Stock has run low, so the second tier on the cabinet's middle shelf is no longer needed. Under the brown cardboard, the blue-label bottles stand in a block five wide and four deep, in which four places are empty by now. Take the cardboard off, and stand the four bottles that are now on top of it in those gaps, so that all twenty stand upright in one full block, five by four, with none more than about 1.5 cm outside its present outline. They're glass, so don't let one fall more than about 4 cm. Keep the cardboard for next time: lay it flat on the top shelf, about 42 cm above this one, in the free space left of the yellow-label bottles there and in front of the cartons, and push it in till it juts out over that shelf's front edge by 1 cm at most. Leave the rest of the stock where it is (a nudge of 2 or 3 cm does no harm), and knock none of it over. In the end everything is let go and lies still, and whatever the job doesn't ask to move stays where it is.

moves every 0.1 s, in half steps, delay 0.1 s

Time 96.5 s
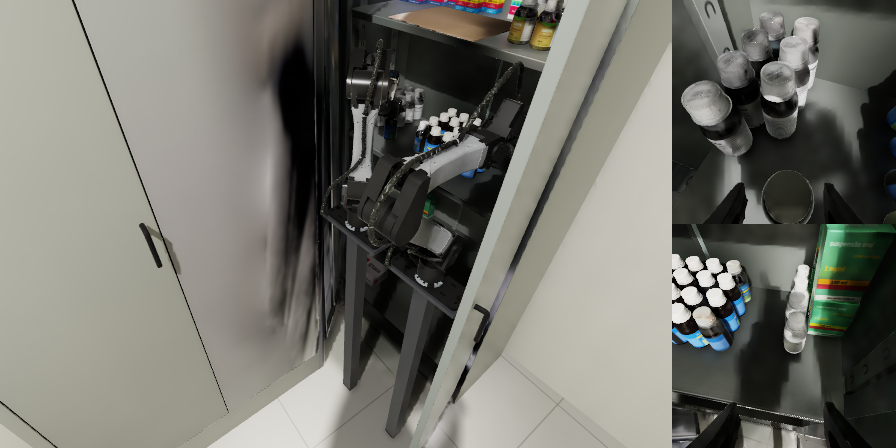C541 R608625455554552566577500436056 L549646570541551576588500452051

L506508511
L505508509497498500494
L502504509
L501498507500498500460
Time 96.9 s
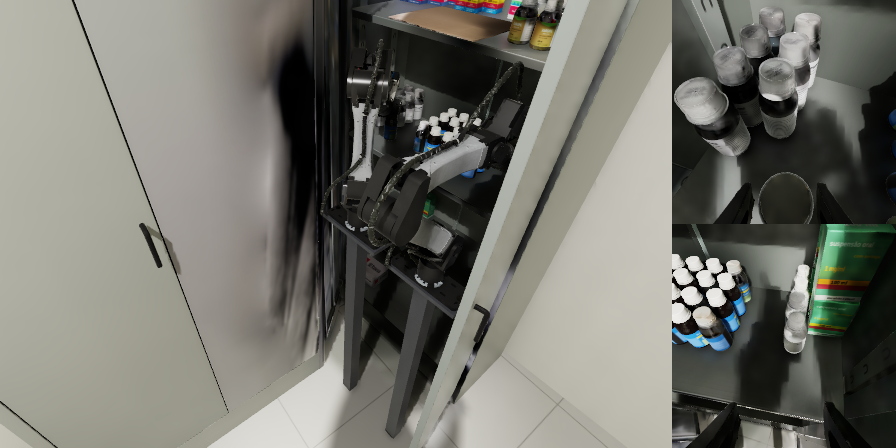C541 R608625455554552566577500436056 L550647571541551576588500453042

L501498502500500500460
L500504497498500501471
L500504497500500500471
L499472496500500500471
L498442491
L493402482509502495490
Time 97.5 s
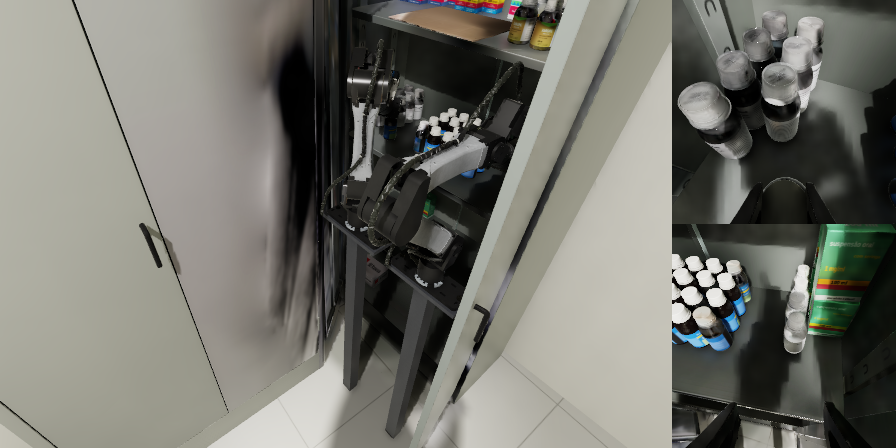C541 R608625455554552566577500436056 L550646572540552576589500453029

L488362473524502488490
L484340469539502481490
L486342465548502476490
L481366464549502475490
